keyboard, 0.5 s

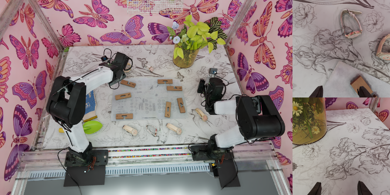R 342 742 521, 16 41 90, 99 -3 -16, 46. L -178 742 541, -25 81 52, 83 -9 55, 46. Camera 825, 1 88 48, 100 -1 0

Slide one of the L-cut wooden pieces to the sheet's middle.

R> x1 L> d70 f12 w6 k15 q20 l18 x1
